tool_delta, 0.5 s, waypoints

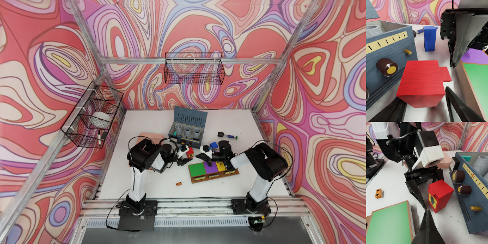R 92 822 391, -94 31 16, 17 1 99, 0. L 38 860 421, 89 32 32, 33 1 -94, 61. Camera 886, 0 77 64, 100 0 0

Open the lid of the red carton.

R500500500500500500501 L500494504502501499501
